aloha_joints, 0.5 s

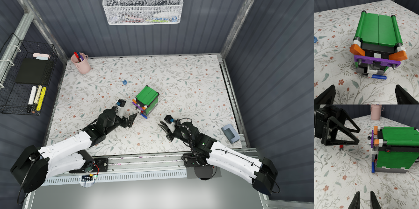R joints 53 31 10 0 0 0, 165 -91 134, 57 74 -35, 79 -61 0, 15. L joints -44 63 23 11 -5 -9, 251 79 124, 69 -55 -48, -58 -81 10, 83. Camera -146 -48 965, 46 -3 -89, -5 -100 0
[-0.764, 1.097, 0.405, 0.184, -0.091, -0.164, 0.89, 0.928, 0.538, 0.178, -0.002, 0.003, -0.005, 0.16]

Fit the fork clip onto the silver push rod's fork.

[-0.678, 1.001, 0.479, -0.254, -0.072, -0.495, 0.44, 0.928, 0.538, 0.178, -0.002, 0.003, -0.005, 0.17]
